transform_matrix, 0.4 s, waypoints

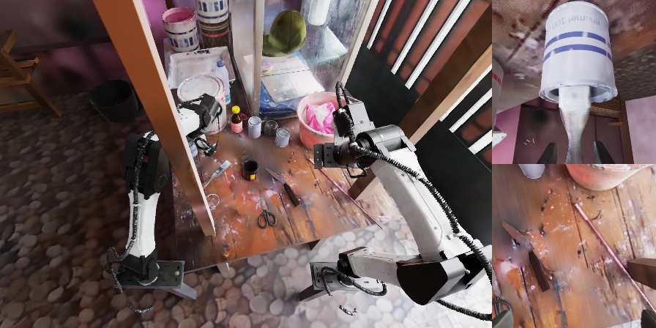R 278 -252 246, 47 -2 -88, 0 -100 2, 93. L 487 249 106, 38 55 -75, -83 56 -1, 28. Camera -129 -5 826, 56 1 -83, 1 -100 -1
right matrix: 0.882 0.002 0.472 0.278 0.012 -1.000 -0.018 -0.252 0.472 0.021 -0.882 0.246; gripper: 0.093
left matrix: -0.418 -0.825 0.380 0.487 -0.618 0.565 0.547 0.249 -0.666 -0.006 -0.746 0.106; gripper: 0.028

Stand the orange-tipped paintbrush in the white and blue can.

right matrix: 0.880 0.006 0.475 0.278 0.013 -1.000 -0.011 -0.252 0.475 0.016 -0.880 0.246; gripper: 0.094
left matrix: -0.414 -0.830 0.374 0.485 -0.621 0.558 0.551 0.244 -0.666 -0.005 -0.746 0.111; gripper: 0.029
